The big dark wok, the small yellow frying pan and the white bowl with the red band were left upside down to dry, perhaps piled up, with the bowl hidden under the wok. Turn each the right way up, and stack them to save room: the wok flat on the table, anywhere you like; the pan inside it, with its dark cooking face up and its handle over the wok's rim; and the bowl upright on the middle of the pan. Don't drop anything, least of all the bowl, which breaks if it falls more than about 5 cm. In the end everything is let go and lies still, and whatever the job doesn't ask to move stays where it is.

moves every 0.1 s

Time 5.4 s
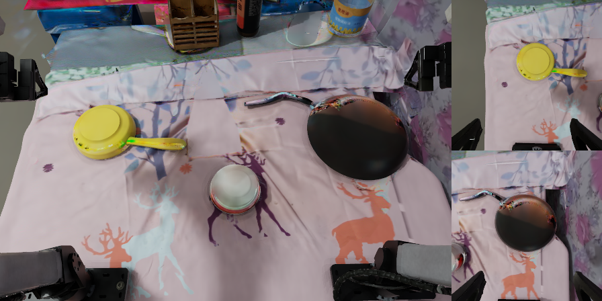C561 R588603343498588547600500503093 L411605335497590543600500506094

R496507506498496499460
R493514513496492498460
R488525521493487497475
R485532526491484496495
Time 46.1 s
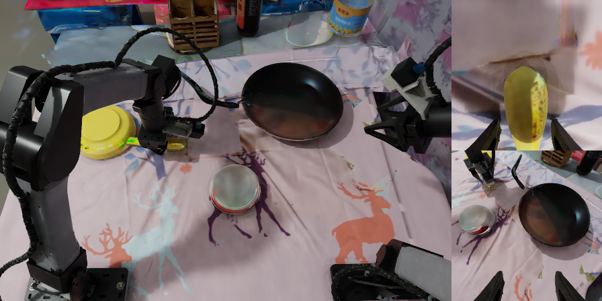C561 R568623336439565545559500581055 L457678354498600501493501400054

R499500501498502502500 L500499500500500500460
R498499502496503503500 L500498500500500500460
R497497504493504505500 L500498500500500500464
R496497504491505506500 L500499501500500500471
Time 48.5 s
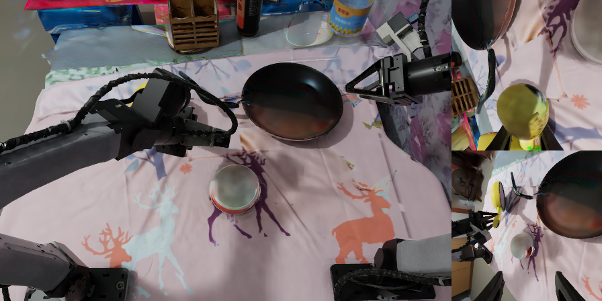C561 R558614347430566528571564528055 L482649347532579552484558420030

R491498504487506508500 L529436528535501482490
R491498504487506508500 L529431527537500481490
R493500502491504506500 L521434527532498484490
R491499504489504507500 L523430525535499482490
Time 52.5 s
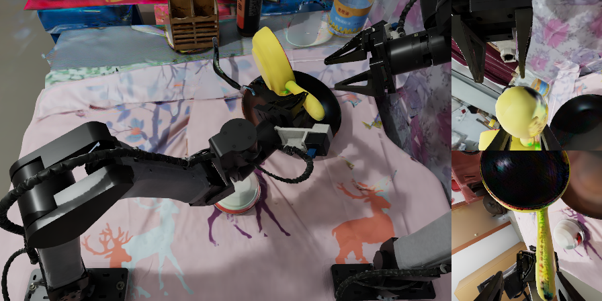C561 R547609352419557515550581469055 L538620346571489569542586470030

L506466493507503483490
L506467493507503483490
L504468493506503484490
L501469493506503485490
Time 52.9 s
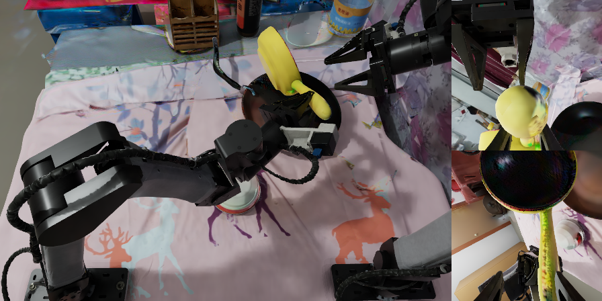C561 R547609352419557515550581469055 L541619346571487569544584470030

L499469494506502486490
L498470495507502486490
L498470495507502486490
L498470495507502486490
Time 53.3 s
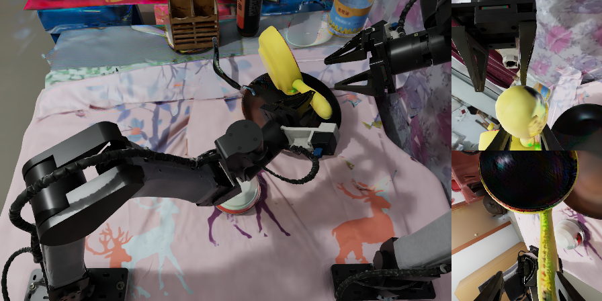C561 R547609352419557515550581469055 L541619346571485569546584470030

L497471495506502487490
L497473494506502489490
L497476495505502491490
L498481495504502493490
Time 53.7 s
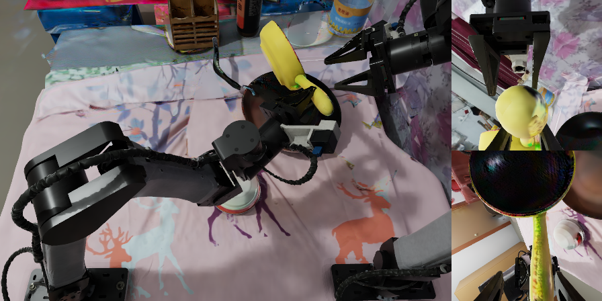C561 R547609352419557515550581469055 L541615346571479568551582472030

L498486496503501494490
L499490497502501496490
L499494498
hold
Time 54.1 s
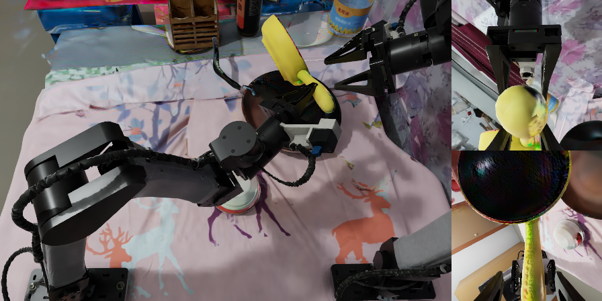C561 R547609352419557515550581469055 L541611345570474566554580474030

hold
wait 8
R499502500503502497500
R498504501505504495500
R496507501508507492500
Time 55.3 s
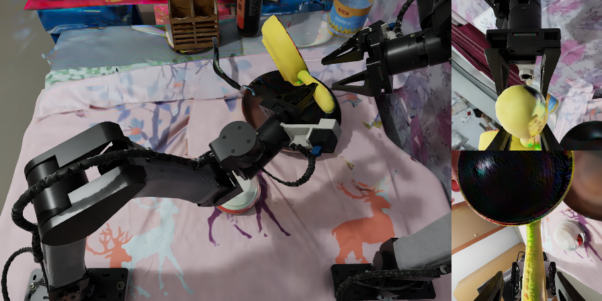C561 R545610352419557516551581470055 L541612345570474566554580474030

R496509501510510489500
R494510506511511489500
R494512512510510491500
R498510515507509494500
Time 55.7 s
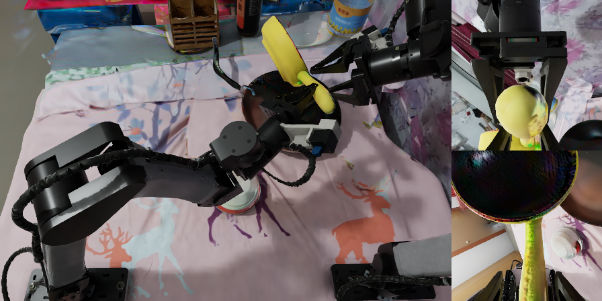C561 R541613350424561524555579473055 L541612345570475566554580474030

R499511516505507495500
R499509514504506496500
R497509512503505497500
R497510510503504497500
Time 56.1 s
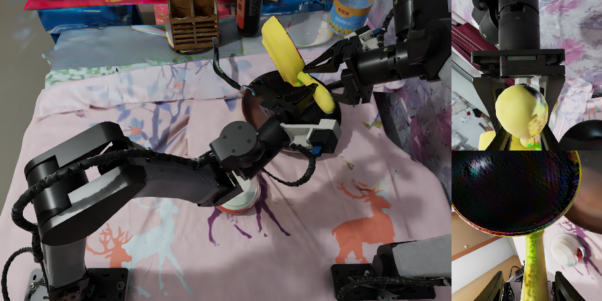C561 R539615353426561527556579473055 L541612345570475566554580474030

R500508508502504497500
R500509508502504497500
R500510508502504498500
R499511508501503498500
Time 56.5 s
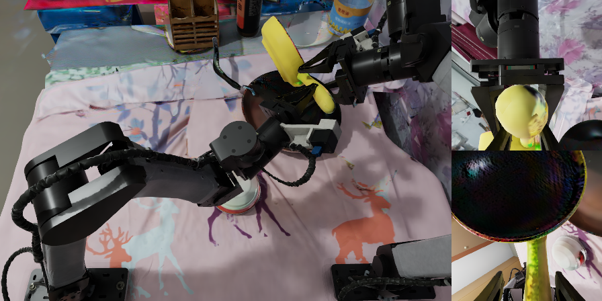C561 R537616354426561528555579474055 L541612345570475566554580474030

R499511508501503498500
R501508508502503497500
R503508507502503497500
R504508506501504497500
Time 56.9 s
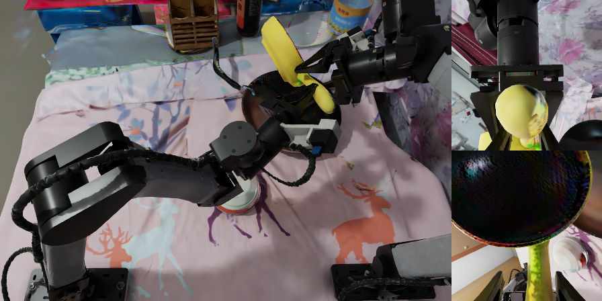C561 R536616355426561528555579474055 L541612345570475566554580474030

R504508505501504497500
R504508504501503497500
R505507504501503497500
R504505503501502498500
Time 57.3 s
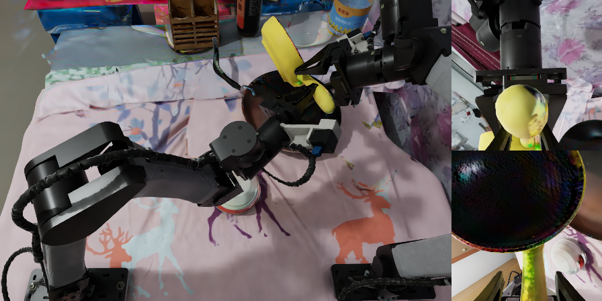C561 R536618355427562529556578473055 L541612345570475566554580474030

R503502503
R502500502
hold
hold
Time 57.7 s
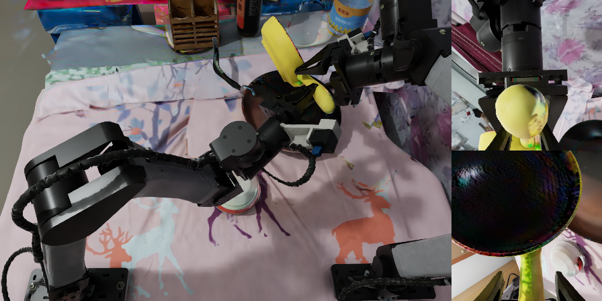C561 R537619356428563531557578473055 L541612345570475566554580474030

hold
hold
R500499499500500500460
R500499499500500500460
R500499499500500500464
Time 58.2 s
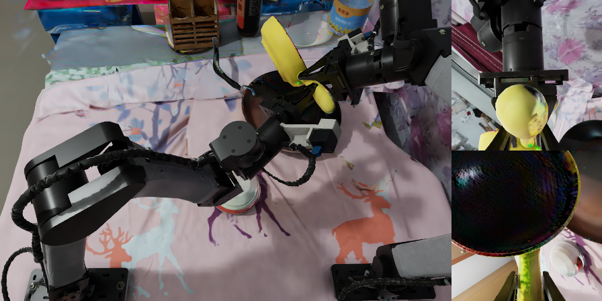C561 R537619356429563531557578473029 L541612345570474566554580474030

R500498499500500501472
R500498499500500501472
R499498499500500501472
R499499499
R499498499
hold
R499498499
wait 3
L500500501500500500517
L500500501500500500517
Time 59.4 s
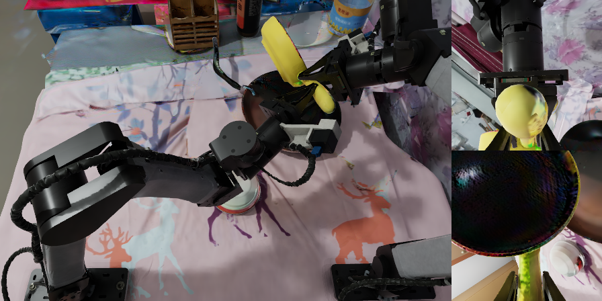C561 R537619355429563530556577471030 L541611344571473566554580475038

L500500501500500500516
R499496502504498500490 L501507502
R499495504506498499490 L501507503497499500500
R499495504506498499490 L501507503497499500500
R499495504506498499490 L501507503497499500500
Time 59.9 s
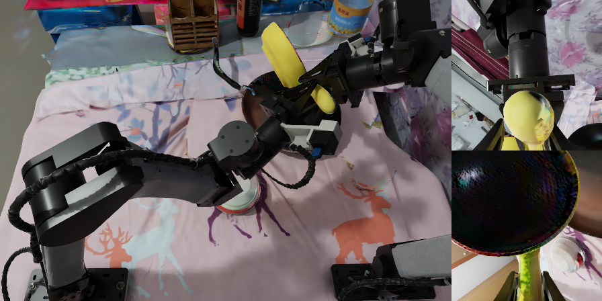C561 R537620355429564529556577468030 L541610344571472564553581476046

R500495504505498499490 L501507503497499500500
R500495505505499500490 L501507503497499500500
R500496505504499500490 L493510496
R500496504503500500490 L485513490
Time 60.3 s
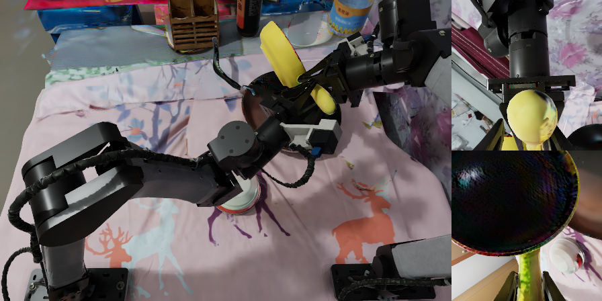C561 R537619355428563529557577471030 L540610343571472565555580475046

R500496504 L474519482497500502500
R500497503 L467522477497501504500
R500497503 L475520484497501504500
R502500503504498498490 L479531487493504508500
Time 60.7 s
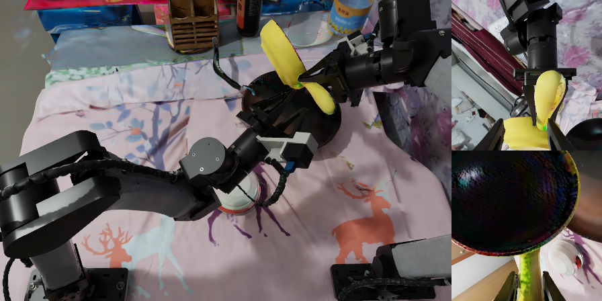C561 R537620355429564530558577473030 L530608337569467564559577476046

R504504503506495495490 L480545490488507513500
R507509503509492491490 L477558492482510518500
R510514504510490488490 L477561496479513520500
R513519504511488485490 L479567499476515522500
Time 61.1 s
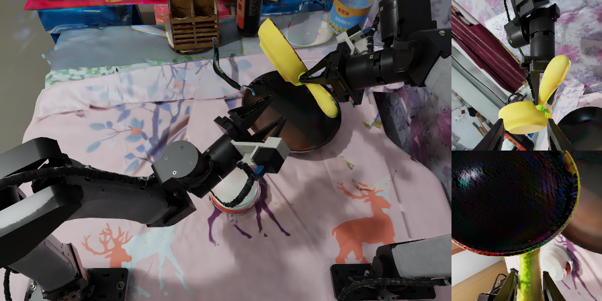C561 R538621356432566532565575486030 L520611334574474562556575465046

R515523504511487484490 L480576497473517524500
R516526503510486483490 L481581494471519525500
R511521500506489487490 L489573492475516522500
R511522500505489487490 L488573489474516522500
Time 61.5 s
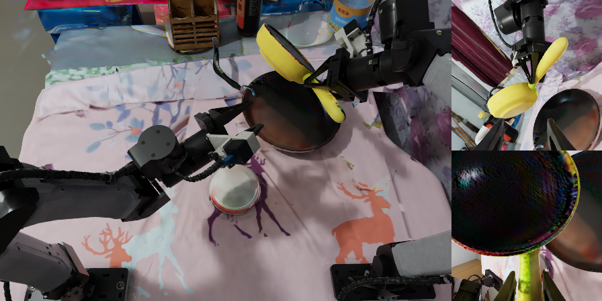C561 R542625358438571534576565505030 L513619336582490556544573448046

R512523499506488486490 L484575487473517522500
R514525500507486484490 L475579487470518523500
R512522499504490488490 L481570487474515520500
R512521500504490488490 L481571481472516519500
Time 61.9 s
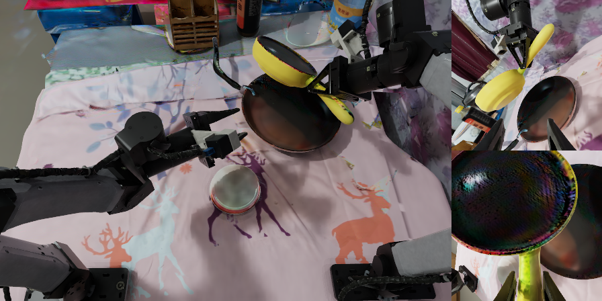C561 R545629359444575534583552522030 L507627337588506547531568434046

R513522499505489487490 L477573478470517519500
R515524501506487484490 L469576478467517520500
R511520501504491489490 L476566479472514517500
R512519502505490488490 L477566472471516516500
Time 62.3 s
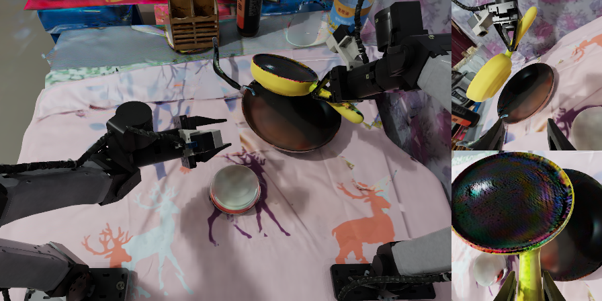C561 R549634360450579535585538536030 L500637336591521536519557420046

R513520502506489487490 L474566470469517515500
R515521503507487485490 L467570472466517516500
R512518502504491489490 L475561473471514513500
R512518503504491489490 L479560469470515512500
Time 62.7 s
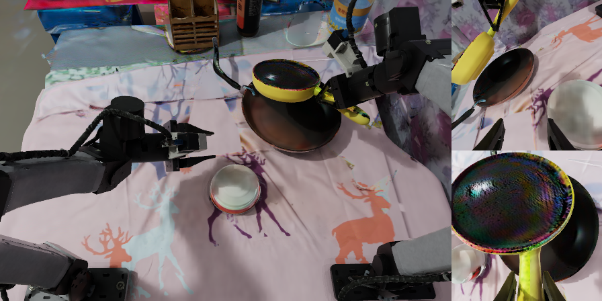C561 R552637361456582537584522550030 L492647335591534523507543410046

R512519503504491489490 L478558467470516510500
R510517502503492491490 L479552471472513509500
R510517501502493492490 L479549469472512507500
R509516501501494493490 L483544466474512506500
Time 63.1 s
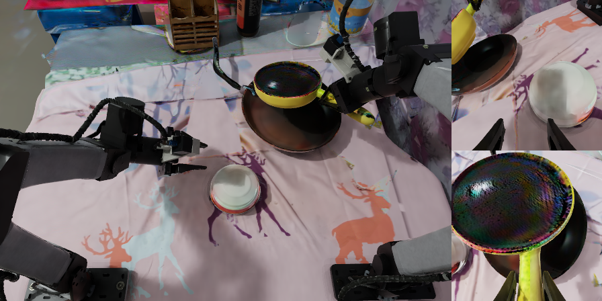C561 R555640362461583540579508560030 L487657333590541511498529404046

R508515501501495493490 L484541468474511505500
R507514500500496494490 L485537468475510504500
R505513499498499497490 L488529468478508503500
R505512498497500498490 L489526468479507502500
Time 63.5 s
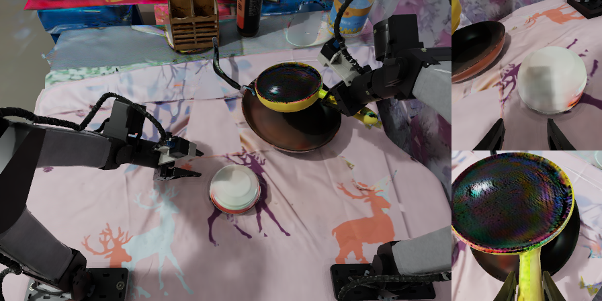C561 R556642363464584542575499566030 L485664332589545503493520402046

R504511498497500499490 L490523470480506501500
R504512497496500499490 L490523471480506501500
R504512497496501499490 L490522472479506501500
R504513497496501499490 L490521471479506501500
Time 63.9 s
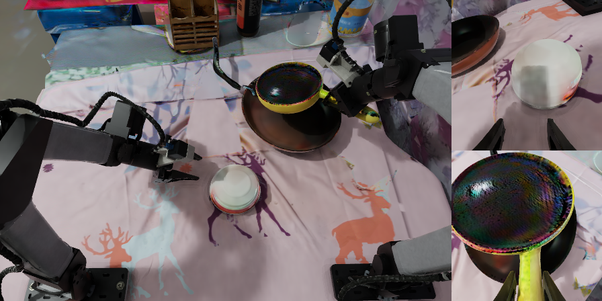C561 R557642364466584543573495568030 L483667331589546498490516402046

R504513497496501499490 L490520471479505501500
R504512497495502500490 L491518469480504501500
R503511496495503501490 L493515470481504500500
R502510496495503502490 L494512471482504500500
